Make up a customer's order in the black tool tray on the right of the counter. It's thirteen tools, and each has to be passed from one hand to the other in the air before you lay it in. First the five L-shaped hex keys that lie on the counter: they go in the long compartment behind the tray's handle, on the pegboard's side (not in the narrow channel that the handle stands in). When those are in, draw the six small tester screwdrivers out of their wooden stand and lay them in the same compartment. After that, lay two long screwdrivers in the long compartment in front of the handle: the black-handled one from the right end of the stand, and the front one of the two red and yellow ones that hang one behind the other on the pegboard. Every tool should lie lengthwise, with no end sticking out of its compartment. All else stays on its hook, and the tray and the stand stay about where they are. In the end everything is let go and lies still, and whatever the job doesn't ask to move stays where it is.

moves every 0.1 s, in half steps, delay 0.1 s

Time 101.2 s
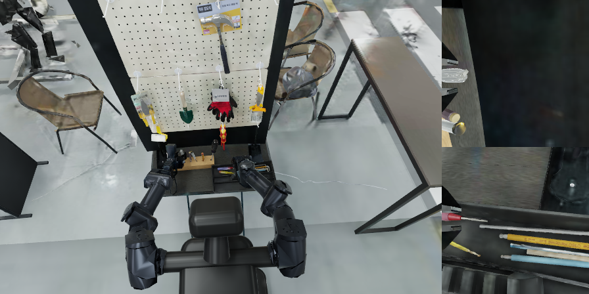C557 R509849445486593534519536409015e543760353 L432833461521553582598491481027e409766339

R499462486500500504500 L500494508500500500473
R491456483501500510500 L500494504502500500484
R487456481501502514500e557508483 L500494504502500500485
R481464481503502522500e551508481 L498482506502500500485
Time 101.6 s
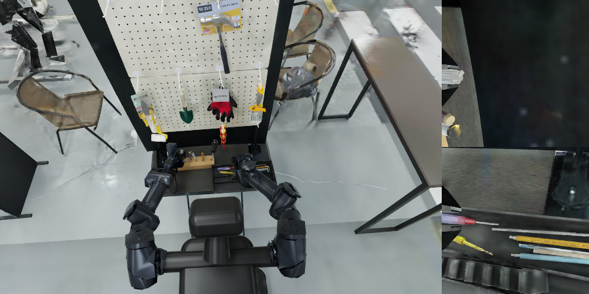C557 R507839442480592534515537408015e554763350 L432833462521553582598491481015e410765340

R479468483507500524500 L498470508500500498485
R479474481505502524521 L497446510
R477476481503502524521 L495428514
R487486487503502516514 L495442512
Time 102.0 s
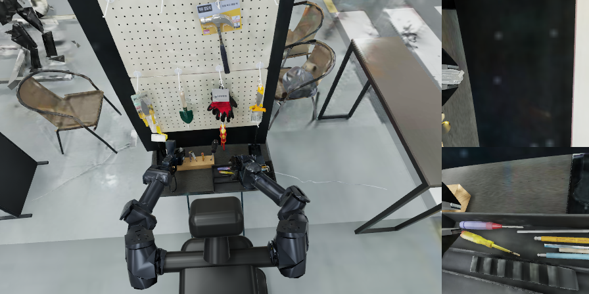C557 R501832439464585538507543410032e561765346 L432825463521554582598491481015e406764339

R487484487503502518500 L494446496
R477476485503502524500 L493438478
R487486489503502514500 L493456486
R487486487503502516500 L506472474505500490490
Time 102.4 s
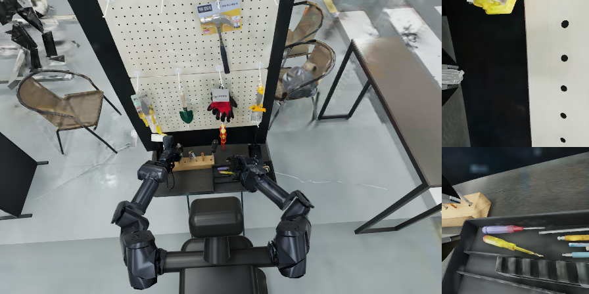C557 R498828437455579541500546411036e565768341 L430814461521552583598491481015e400765335

R479476485503502524500 L515476453505498482490
R477472483504502526500 L525480449508498472490
R475472482504502526500 L537486458508498466490
R475474480504502526500e492530459 L542490461508496464490
